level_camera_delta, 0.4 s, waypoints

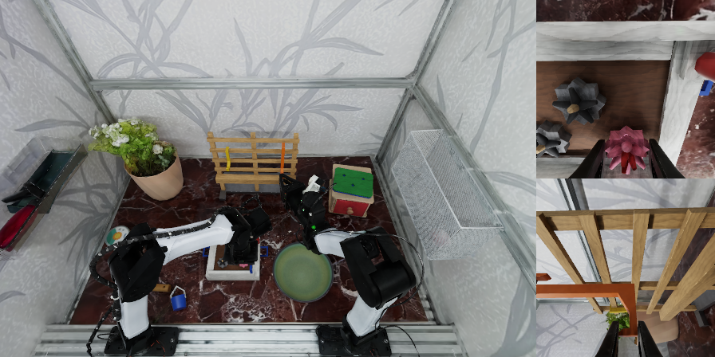R 40 680 552, -43 -1 91, -1 100 0, 14. L -92 842 332, 0 100 -1, 100 0 0, 37. Camera 898, -1 78 63, 100 1 0

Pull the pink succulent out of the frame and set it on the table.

R507483504493505499486 L460455516514500501463
